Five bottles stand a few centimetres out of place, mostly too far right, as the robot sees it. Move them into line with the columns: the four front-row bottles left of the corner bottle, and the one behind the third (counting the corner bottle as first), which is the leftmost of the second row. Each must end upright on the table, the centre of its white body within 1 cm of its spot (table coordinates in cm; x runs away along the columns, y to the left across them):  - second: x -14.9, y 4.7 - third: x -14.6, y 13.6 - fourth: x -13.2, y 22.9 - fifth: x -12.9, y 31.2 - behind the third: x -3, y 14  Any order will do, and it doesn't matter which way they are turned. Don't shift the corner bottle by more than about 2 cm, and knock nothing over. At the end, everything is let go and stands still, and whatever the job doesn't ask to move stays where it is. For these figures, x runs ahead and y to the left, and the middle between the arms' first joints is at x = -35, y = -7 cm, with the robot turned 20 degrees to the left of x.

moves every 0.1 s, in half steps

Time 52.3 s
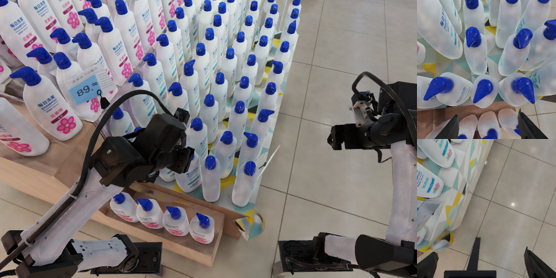C557 R593651345501589546600499501092 L476647337528576559590500457061

L478500491
L484504492
L490508493
L494508494
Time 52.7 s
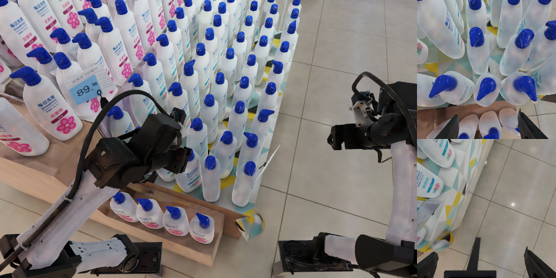C557 R593651345501589546600499501092 L474646337528576559590500457061

L494510494
L494508494
L494510494
L494508494
L494508494
L494510494
L494508494
L494510494
L494510494
L494510494
L494508494
L494508494
L494508494
L496508495
L496508495
L496508495
L496508495
L496508495
L496506495
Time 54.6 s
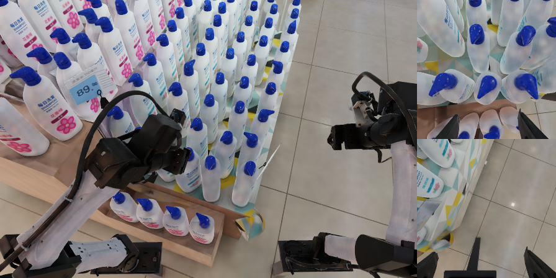C557 R593651345501589546600499501092 L473647336527576558590500457061

L496502498
